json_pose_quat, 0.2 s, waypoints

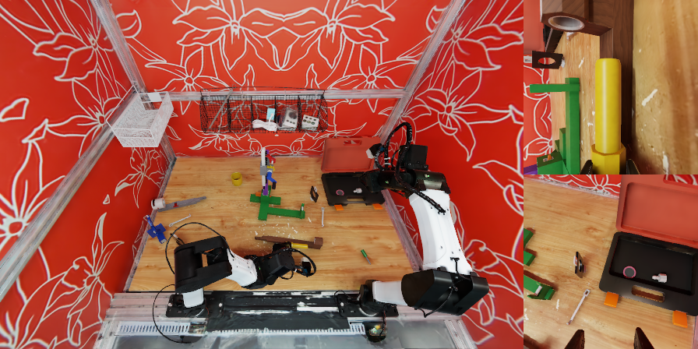R 350 -310 290, 67 21 -72, 29 -96 -1, 35. L 200 -39 37, 74 -46 -49, -52 8 -85, 24. Camera -138 59 881, 65 1 -76, 0 -100 -1
{"right": {"position": [0.350, -0.310, 0.290], "rotation": [0.061, -0.917, -0.131, -0.372], "gripper": 0.035}, "left": {"position": [0.200, -0.039, 0.037], "rotation": [0.195, -0.495, 0.708, -0.463], "gripper": 0.024}}

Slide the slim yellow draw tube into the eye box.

{"left": {"position": [0.203, -0.049, 0.058], "rotation": [0.182, -0.502, 0.678, -0.505], "gripper": 0.000}}
